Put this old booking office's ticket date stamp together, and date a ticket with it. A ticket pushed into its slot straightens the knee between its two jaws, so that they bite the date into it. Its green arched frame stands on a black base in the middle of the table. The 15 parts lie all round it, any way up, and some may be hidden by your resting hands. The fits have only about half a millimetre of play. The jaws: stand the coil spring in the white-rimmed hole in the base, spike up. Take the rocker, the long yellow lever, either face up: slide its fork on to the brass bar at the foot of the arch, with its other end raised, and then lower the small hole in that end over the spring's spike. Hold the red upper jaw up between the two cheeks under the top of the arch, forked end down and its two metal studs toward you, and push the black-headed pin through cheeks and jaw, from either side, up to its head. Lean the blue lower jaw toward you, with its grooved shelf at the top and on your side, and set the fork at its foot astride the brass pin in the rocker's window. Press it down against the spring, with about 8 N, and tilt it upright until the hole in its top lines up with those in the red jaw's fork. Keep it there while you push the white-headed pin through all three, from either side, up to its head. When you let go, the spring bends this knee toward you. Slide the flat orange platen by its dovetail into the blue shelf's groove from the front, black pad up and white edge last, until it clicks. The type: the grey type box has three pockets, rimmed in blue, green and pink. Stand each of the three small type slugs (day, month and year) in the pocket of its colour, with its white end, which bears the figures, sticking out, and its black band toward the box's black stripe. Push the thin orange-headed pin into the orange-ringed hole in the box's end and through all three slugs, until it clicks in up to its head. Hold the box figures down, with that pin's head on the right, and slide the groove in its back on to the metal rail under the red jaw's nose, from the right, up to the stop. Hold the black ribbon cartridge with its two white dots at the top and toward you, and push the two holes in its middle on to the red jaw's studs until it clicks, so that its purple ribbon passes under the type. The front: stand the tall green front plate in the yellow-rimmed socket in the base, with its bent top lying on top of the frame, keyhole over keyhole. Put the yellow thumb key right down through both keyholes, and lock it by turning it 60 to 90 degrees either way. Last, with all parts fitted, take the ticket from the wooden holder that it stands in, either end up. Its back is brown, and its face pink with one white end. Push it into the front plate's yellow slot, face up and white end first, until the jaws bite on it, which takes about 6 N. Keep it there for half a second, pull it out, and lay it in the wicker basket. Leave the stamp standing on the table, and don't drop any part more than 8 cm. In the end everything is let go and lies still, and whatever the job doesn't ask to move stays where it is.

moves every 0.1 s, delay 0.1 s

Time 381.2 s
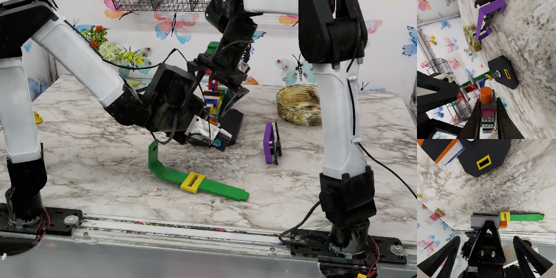C528 R497613501460591497575531441088 L497622503548539579455588484021

R503500497497502498500
R503500497497502498500
R503500497497502498500
R503500498497502498500
R502500498498502498500
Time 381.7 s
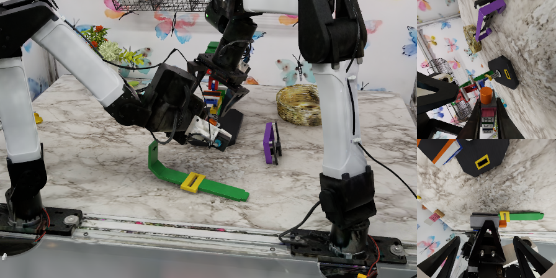C528 R497613501460592496575530440088 L497622503548539579455588484021

R502501499
R501501499
hold
hold
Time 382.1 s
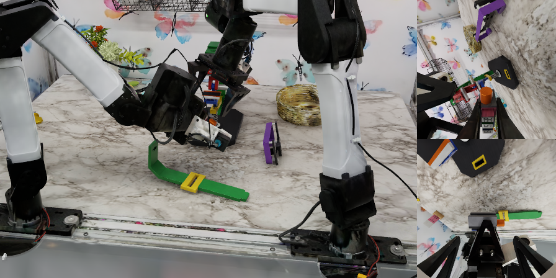C528 R498613500462592495574528439088 L497622503548539579455588484021

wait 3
R498504500
R497507500
R496511500
R496515499
R496518499
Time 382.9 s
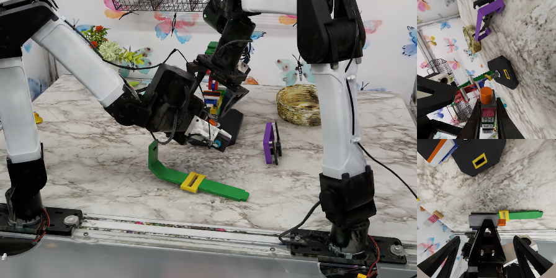C528 R497614500462592495574528439088 L497622503548539579455588484021

R496517500
R497514501
R497513501
R497514500
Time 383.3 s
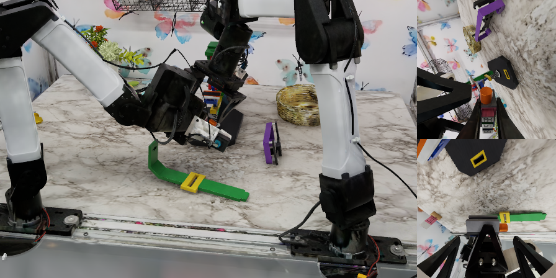C528 R496617500462592495574527439088 L497622503548539578455588484021

R498513499
R498513499
R498512500
R499511500
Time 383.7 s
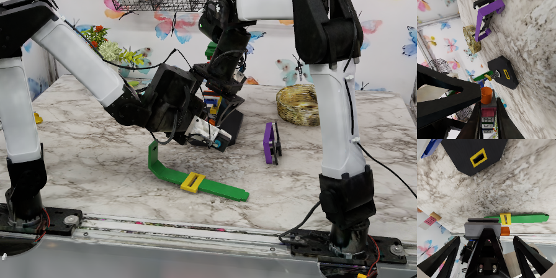C528 R495619500462592495574528439088 L497622503548539578455588484021

R500510499
R501508499
R501507499
R501507499
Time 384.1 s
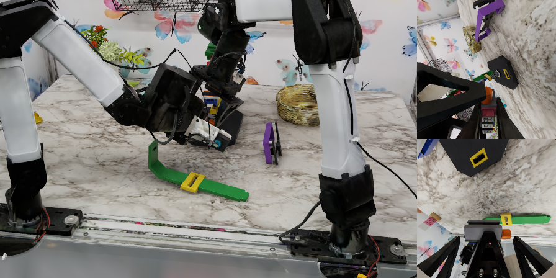C528 R494620500461592495574528439088 L497622503548539578455588484021

R501507499
R501506499
R500503500
hold
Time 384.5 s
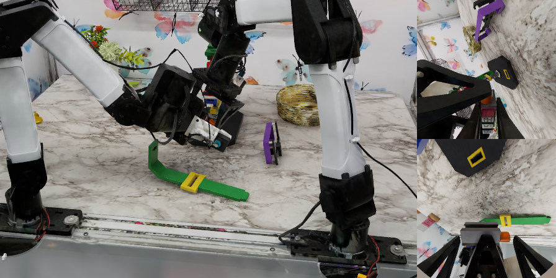C528 R495621500462592495574527439088 L497622503548539578455588484021

hold
hold
hold
R501500499500499500469
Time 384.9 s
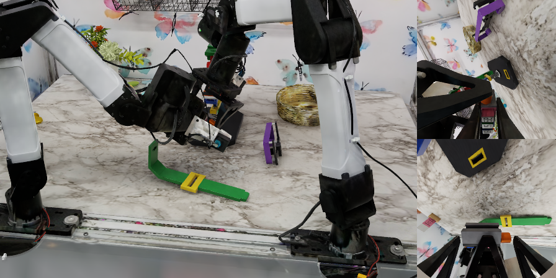C528 R494621500462592495574528439088 L497622503548539578455588484021

R500500499500499500469
R500500499500499500483
R500500500500500500491
R500500500500500500491
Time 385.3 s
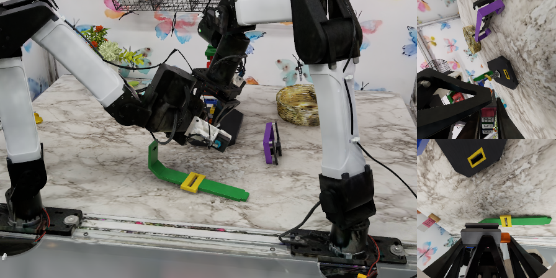C528 R495621500462592495574527439067 L497622503548539578454588484021

R500500500500500500491
L500499500500500500515
L500499500500500500515
L500500500500500500512
hold
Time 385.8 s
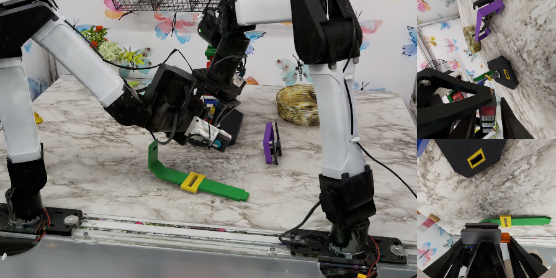C528 R495622500462592495574527439067 L497622503548539578454588484035

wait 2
L499498497
L497497494
L494495490
L491493489
L489490490
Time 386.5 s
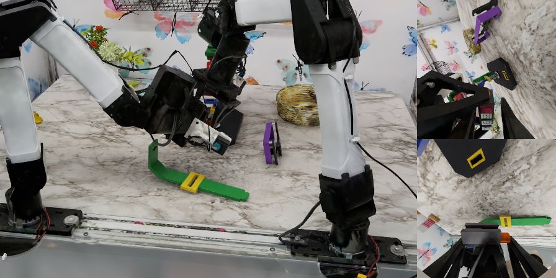C528 R495622500462592495574527439067 L497623501549540577453587485036

L490492495500498498500
L490495497500497499500
L490496497499497500500
L491495495
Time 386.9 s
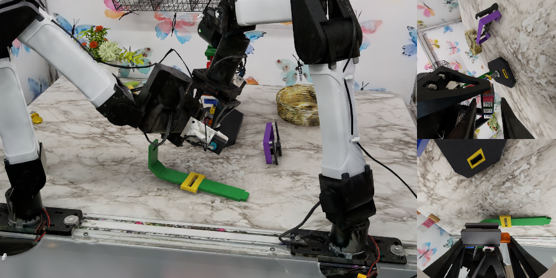C528 R495622500462592495574527439067 L495621498550540577454587485036

L491493494
L491493495
L492496498
L492498500
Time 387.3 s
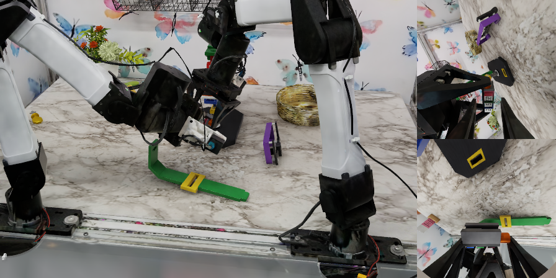C528 R495622500462592495574527439067 L494619496550540577454587484036

L493498502
L494498502
L495496502
L495496502
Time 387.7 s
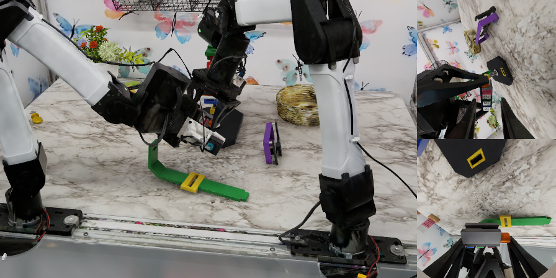C528 R495622500462592495574527439067 L494620496549541577453587484036

L496496502
L497498501
hold
hold
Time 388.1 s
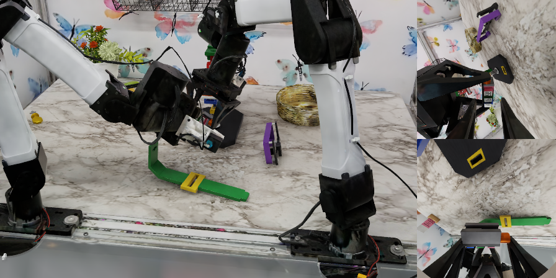C528 R495622500462592495574527439067 L493619496548540578455588483036

hold
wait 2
R501496501504498500490 L490497496
R502493503508496499490 L479495492
R504489505513494498490 L467493488
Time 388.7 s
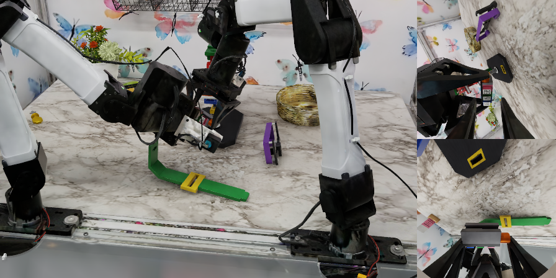C528 R495622500462593495574527439067 L491619495548540578455587483036

R506484506517493498490 L463492486
R507480508519493498490 L463495486
R508479510521493498490 L461501487
R508481512522492497490 L459507488499500504500
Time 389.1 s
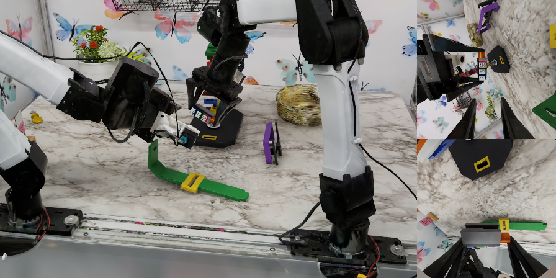C528 R496620500464593503578532447067 L479614491550537578458589484036

R508485512520493497490 L461511490499500505500
R510484514523492496490 L464517494500499505500
R512483517525492496490 L467522498500499505500
R515481519528492495490 L474520499499500506500
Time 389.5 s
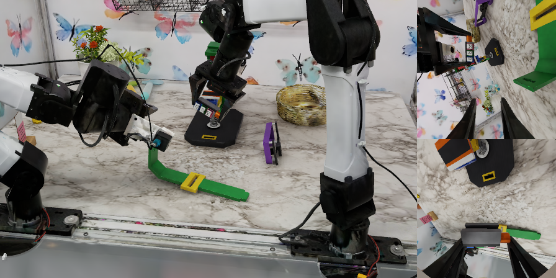C528 R499618502467593516583537458067 L467615488550537578459590484036

R515479522530492494490 L482512499499500505500
R516480524531493493490 L492504499500501504500
R517481526532494493490 L497506499500501504500
R518482527532495492490 L499506499500501504500
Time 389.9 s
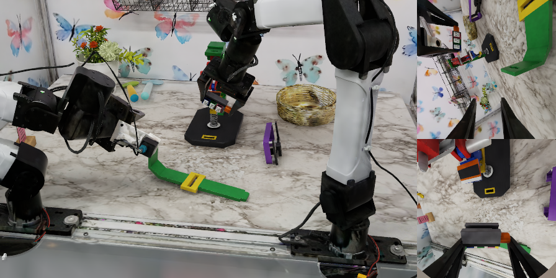C528 R504616505471590534588539473067 L461617488549537579459590484036

R519481529532496492490 L500504500500501503500
R519479531533497492490 L500502500
R519479531533497492490 L500502500
R519478532534499492490 L501502500
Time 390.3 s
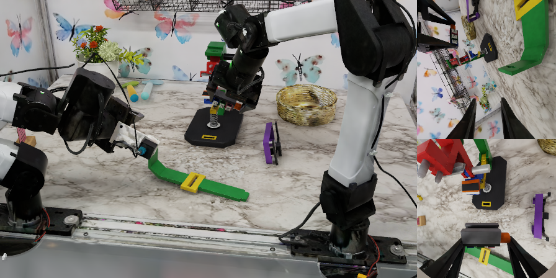C528 R509617508476582552593535487067 L461618488549537579458589484036

R520477533534500491490
R520477534534502491490
R520475534535503491490
R520474534535505491490
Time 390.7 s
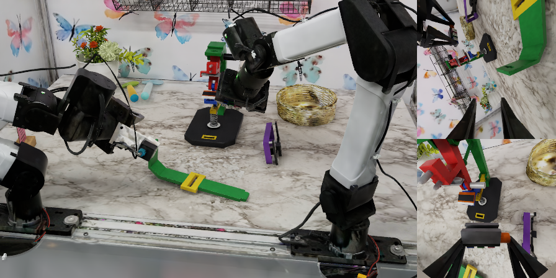C528 R514619513482570569596527498067 L461618488548538579456588484036

R520473534535506492490
R517470533535508492490
R514471532535509492490
R511474531533511491490
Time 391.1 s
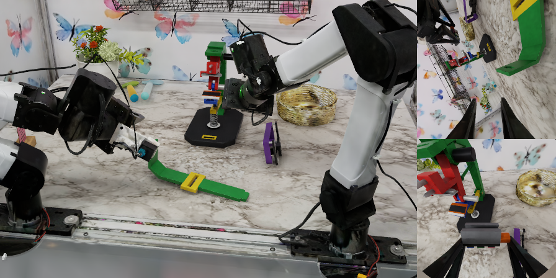C528 R519619518490553584599516502067 L461618488549538578456588484036

R511476528532513492490
R506474526532514492490
R504471522531515494490
R504469517526513497490
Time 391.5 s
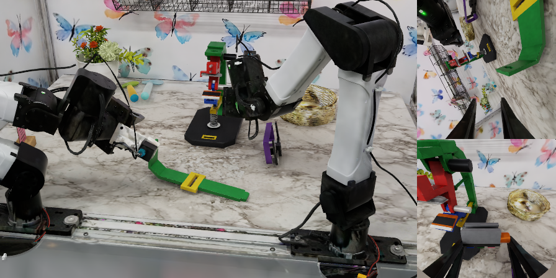C528 R521622525503534594600503496067 L461618488549539578456588484036

R504468512522512500490
R503469510520512501490
R501474509517511501490
R498478509514509501490
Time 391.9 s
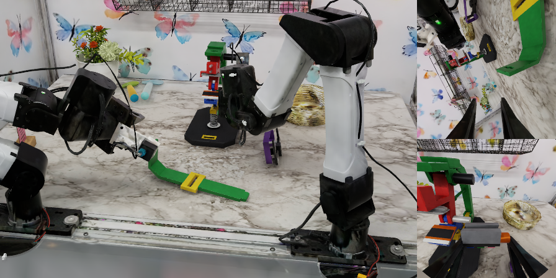C528 R520620528512519597599498488067 L461618488549538578456588484036

R497475509512508503490
R498474508511506504490
R499478506509505504490
R501482504507504503490
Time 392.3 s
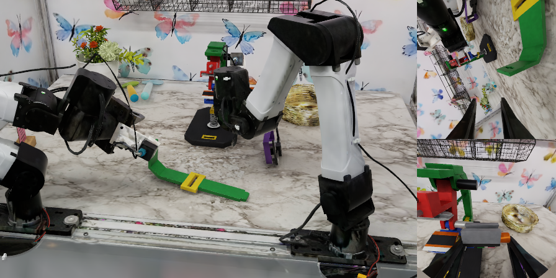C528 R519618530517513598599497484067 L461618488549538578456588484036

R501485504506503503490
R500485504506502503490
R500485504506502503490
R500487504505502503490
